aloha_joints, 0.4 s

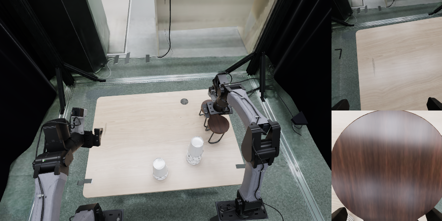R joints 6 115 102 -66 -1 -1, 428 -257 135, 18 5 -98, 13 -99 -3, 91. L joints 5 57 62 -44 13 10, 303 301 282, 77 -16 -62, -20 -98 1, 92. Camera -86 9 954, 56 -2 -83, -7 -100 -2
[0.081, 0.988, 1.079, -0.766, 0.230, 0.169, 1.00, 0.109, 1.999, 1.782, -1.150, -0.019, -0.020, 0.99]

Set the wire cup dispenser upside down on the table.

[0.081, 0.988, 1.079, -0.766, 0.230, 0.169, 1.00, 0.109, 2.007, 1.831, -1.249, -0.018, -0.019, 1.00]
